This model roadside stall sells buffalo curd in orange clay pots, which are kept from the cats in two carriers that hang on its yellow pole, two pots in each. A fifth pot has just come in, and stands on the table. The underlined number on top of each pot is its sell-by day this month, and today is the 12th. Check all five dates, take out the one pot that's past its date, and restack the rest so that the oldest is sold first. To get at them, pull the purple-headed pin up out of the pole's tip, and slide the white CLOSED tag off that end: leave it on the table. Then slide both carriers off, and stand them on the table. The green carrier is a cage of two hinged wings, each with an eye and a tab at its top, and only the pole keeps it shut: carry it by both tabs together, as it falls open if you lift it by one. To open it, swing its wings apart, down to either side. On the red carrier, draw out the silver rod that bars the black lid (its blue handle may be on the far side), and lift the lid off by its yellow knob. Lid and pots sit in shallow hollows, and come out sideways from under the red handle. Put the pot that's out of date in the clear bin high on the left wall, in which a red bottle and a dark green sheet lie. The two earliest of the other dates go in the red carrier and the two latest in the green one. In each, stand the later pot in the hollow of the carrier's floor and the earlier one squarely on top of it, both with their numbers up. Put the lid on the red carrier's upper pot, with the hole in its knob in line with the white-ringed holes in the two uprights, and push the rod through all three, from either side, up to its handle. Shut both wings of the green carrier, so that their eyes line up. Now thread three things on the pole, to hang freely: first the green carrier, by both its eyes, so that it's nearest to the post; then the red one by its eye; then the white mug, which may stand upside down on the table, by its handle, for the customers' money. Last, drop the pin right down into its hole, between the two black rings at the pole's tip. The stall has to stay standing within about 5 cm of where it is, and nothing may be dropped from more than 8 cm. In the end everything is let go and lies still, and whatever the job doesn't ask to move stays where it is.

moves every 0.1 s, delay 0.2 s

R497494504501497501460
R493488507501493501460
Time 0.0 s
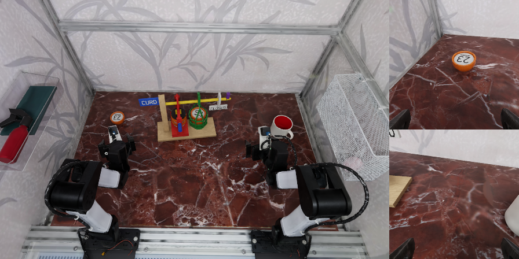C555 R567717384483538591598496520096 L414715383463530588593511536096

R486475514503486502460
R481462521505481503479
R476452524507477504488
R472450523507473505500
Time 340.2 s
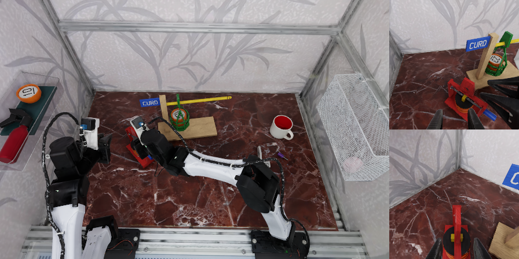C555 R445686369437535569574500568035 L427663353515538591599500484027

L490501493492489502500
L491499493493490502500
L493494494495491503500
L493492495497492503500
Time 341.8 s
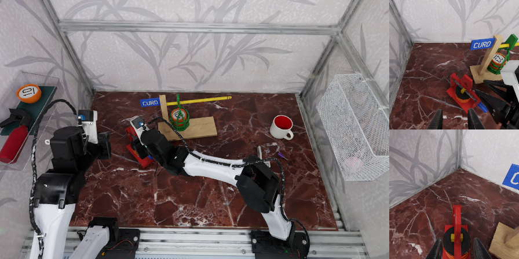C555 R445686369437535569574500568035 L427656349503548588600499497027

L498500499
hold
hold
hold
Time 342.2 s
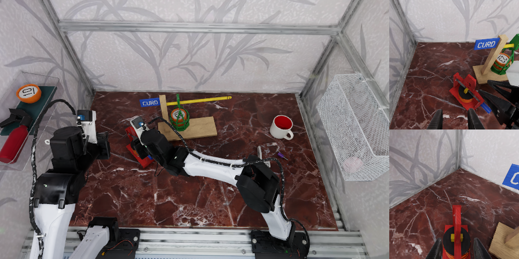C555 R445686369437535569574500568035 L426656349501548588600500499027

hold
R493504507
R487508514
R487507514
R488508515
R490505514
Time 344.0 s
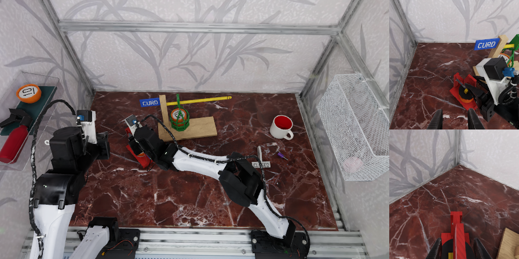C555 R438695377439538570575499566035 L426656349501548588600500499027

R496493503501499503500
R496493503501499503500
R497494503501499503500
R498496502
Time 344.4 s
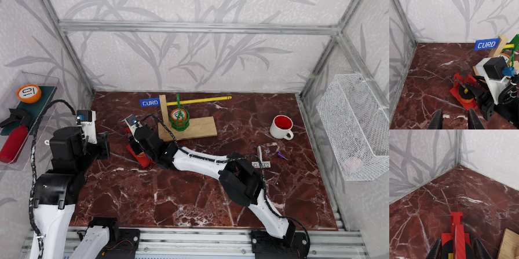C555 R438694377438537569574499567035 L426656349501548588600500499027

hold
hold
hold
hold
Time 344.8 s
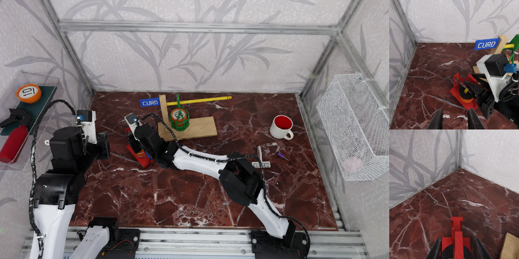C555 R437693378437535569574500567035 L426656349501548588600500499027

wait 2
R500500499500500500464
R500500499500500500464
R500500499500500500485
R500500499500500500493
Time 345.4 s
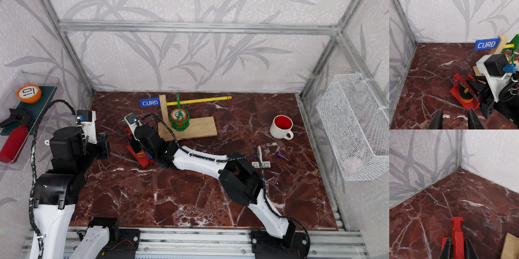C555 R437693378437535569574500567007 L426656349501548588600500499027

R500500499500500500493
R500500499500500500493
R500490499
R501479499
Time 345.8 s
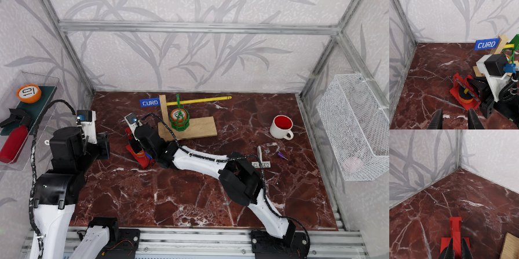C555 R437693378437535569574500567007 L426656349501548588600500499027

R510465497500503500493
R520452494500507500493
R533446491501511502493
R545440490501515502493
R546439489503515503493
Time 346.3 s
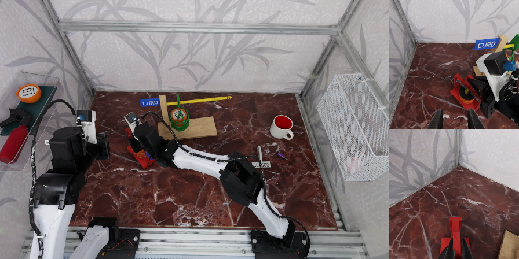C555 R439692378440540569575500566007 L426656349501548588600500499027

R547433490505517506493
R533434494507513509493
R536429494507515511493
R526429496508512513493
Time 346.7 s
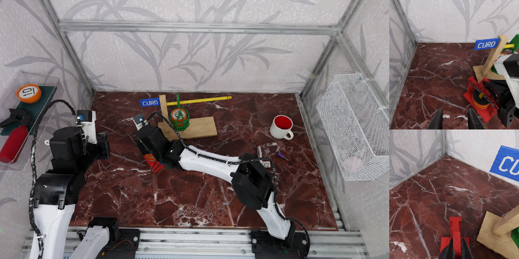C555 R451691374452547574582494557007 L426656349501548588600500499027

R528428495508512514493
R521431497509509514493
R530428496509511514493
R526431497509509514493
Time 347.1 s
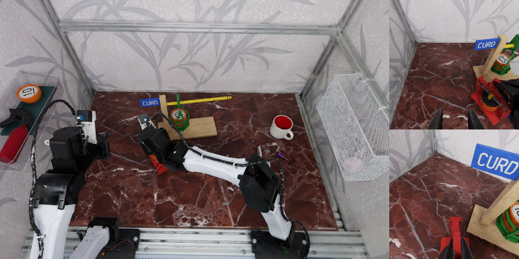C555 R456688372457548577585493552007 L426656349501548588600500499027

R535428496509511513493
R528430497509509514493
R530431497509510514493
R537430500508509514493
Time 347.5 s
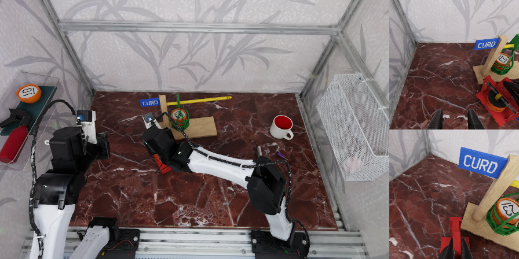C555 R462684371461547579588493547007 L426656349501548588600500499027

R533435500508508513493
R540434502508507512493
R540434504509507512493
R548434507508506512493
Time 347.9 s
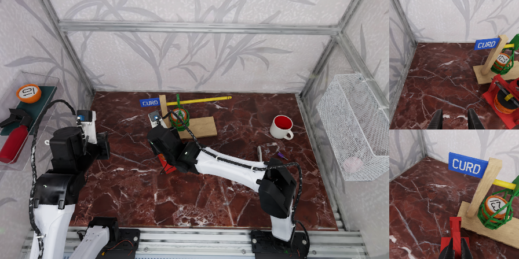C555 R467679369462546580589493546007 L426656349501548588600500499027

R539438507508505512493
R540438506508502512493
R535441503509500511493
R541441502508499511493
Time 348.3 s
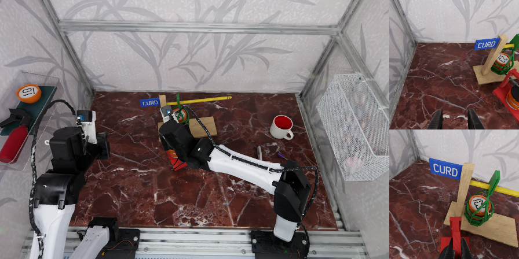C555 R478674372465546582591494542007 L426656349501548588600500499027

R545438504509499511493
R543437503509499511493
R544437503509499511493
R544438502509498510493
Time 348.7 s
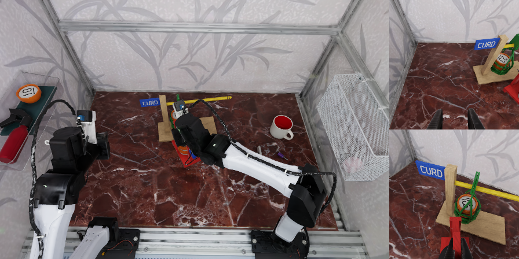C555 R489669374464546581590495543007 L426656349501548588600500499027

R539444500509497510493
R541445499509497509493
R542445499509496509493
R538446498509496509493
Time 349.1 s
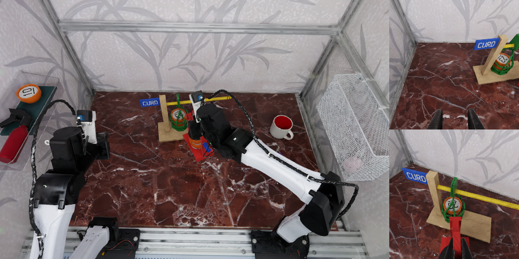C555 R502663376463546581590497543007 L426656349501548588600500499027

R540445498510496508493
R540445497511495508493
R536447496511495508493
R537446496511496508493
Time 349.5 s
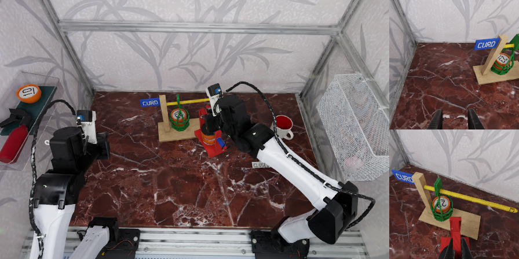C555 R514659378461547579589499545007 L426656349501548588600500499027

R538447497511495507493
R533447496512495507493
R534452501513498507493
R532455504515500507493
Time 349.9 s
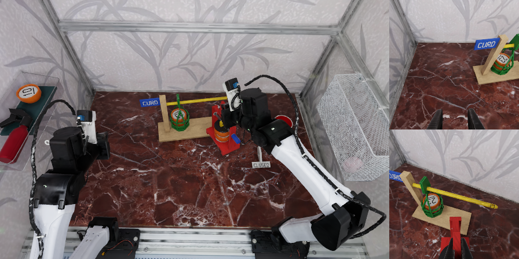C555 R527657381461549578589500545007 L426656349501548588600500499027

R526456504516500508493
R524467508516503507493
R520476512516505506493
R515478513516506506493
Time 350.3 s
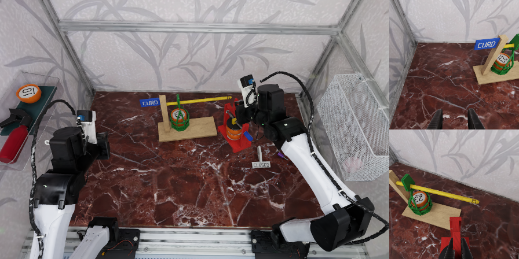C555 R538659384464550579591501541007 L426656349501548588600500499027

R517478518517508506493
R519479524518510506493
R519477525518510506493
R520481527517511506493
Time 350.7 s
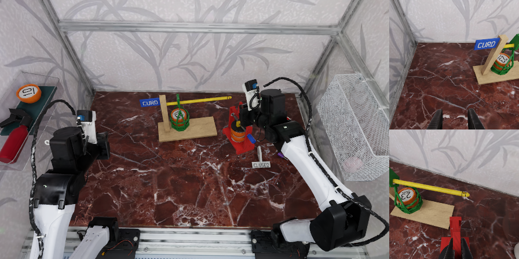C555 R543666388469550581593501536007 L426656349501548588600500499027

R520482527517512505493
R520482528517512505493
R520482529517512505493
R513478534517511505493
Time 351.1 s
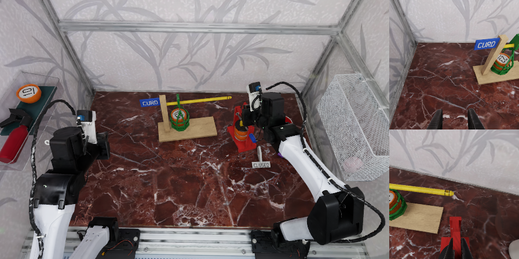C555 R549675394477550584596500527007 L426656349501548588600500499027

R506473539517510505493
R498468542518508505493
R495460545518507506493
R494450547521507506493
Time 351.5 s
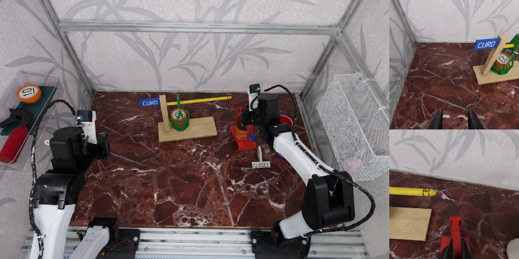C555 R552686402485553584598498519007 L426656349501548588600500499027

R492444547522507506493
R493441535522505506493
R489447527520504506493
R487452522519504506493
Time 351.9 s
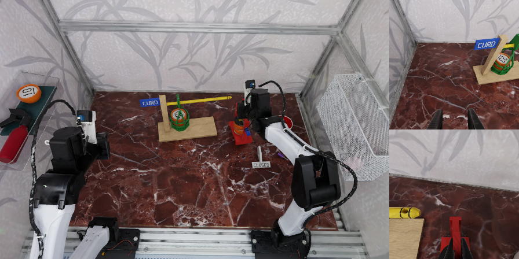C555 R551688414489551585599498514007 L426656349501548588600500499027

R485455522518504506493
R484456518517503506493
R486453513518503506493
R488452510517503506493
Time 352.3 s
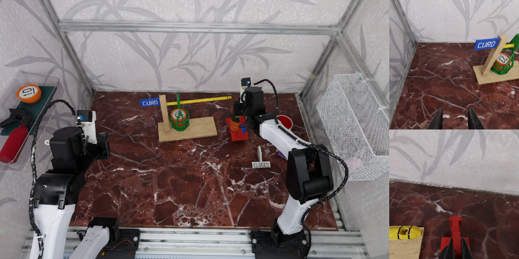C555 R547691417490550586599497513007 L426656349501548588600500499027

R489453509517503506493
R491454509517503506493
R491455509516503506493
R491457508516503506493
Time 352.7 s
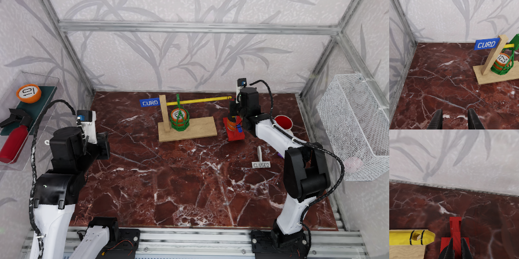C555 R544691418490549587599497513007 L426656349501548588600500499027

R493457508516503506493
R494457508515502506493
R496457508515502505493
R498457508515502505493
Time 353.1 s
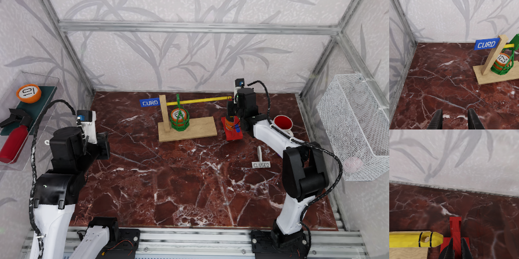C555 R542691418490548587599497512007 L426656349501548588600500499027

R498457508515502505493
R498457508515502505493
R498458507514502505493
R498462506512502505493
